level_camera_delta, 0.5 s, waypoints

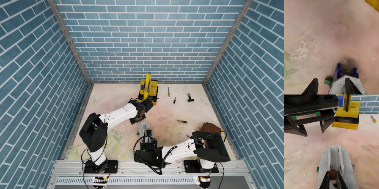R 30 767 300, -18 33 93, 98 4 18, 13. L -42 757 409, -15 94 31, 89 0 46, 45. Camera 874, 1 77 64, 100 -1 0

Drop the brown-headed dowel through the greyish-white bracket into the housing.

R506512500500500495487 L500500500500500500499
